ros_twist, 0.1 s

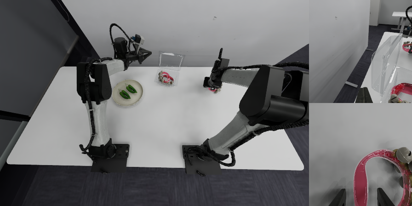R 443 -401 24, 37 -37 -85, -31 -91 26, 40. L 595 45 166, 36 -93 -9, -93 -36 0, 0. Camera 60 2 568, 39 2 -92, 2 -100 -1

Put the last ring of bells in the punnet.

right_twist: {linear: {x: 0.000, y: 0.000, z: 0.000}, angular: {x: 0.03, y: 0.03, z: 0.02}}
right_gripper: {position: 0.035}
left_twist: {linear: {x: 0.000, y: 0.000, z: 0.000}, angular: {x: 0.00, y: 0.00, z: 0.00}}
left_gripper: {position: 0.000}
